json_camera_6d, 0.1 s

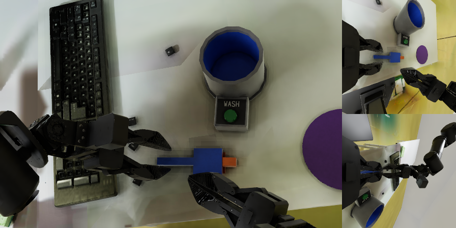R 41 115 757, -72 -35 59, 36 -93 -11, 0. L -10 87 840, 77 21 60, -4 96 -29, 33. Camera 849, -22 -29 -93
{"right": {"position": [0.041, 0.115, 0.757], "rotation": [-0.588, -0.130, -0.798, 0.358, -0.927, -0.113], "gripper": 0.000}, "left": {"position": [-0.010, 0.087, 0.840], "rotation": [0.633, -0.203, -0.747, -0.037, 0.956, -0.291], "gripper": 0.033}}

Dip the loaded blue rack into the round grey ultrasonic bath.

{"right": {"position": [0.041, 0.115, 0.757], "rotation": [-0.588, -0.130, -0.799, 0.358, -0.927, -0.112], "gripper": 0.000}, "left": {"position": [-0.008, 0.087, 0.839], "rotation": [0.629, -0.200, -0.752, -0.040, 0.957, -0.288], "gripper": 0.032}}
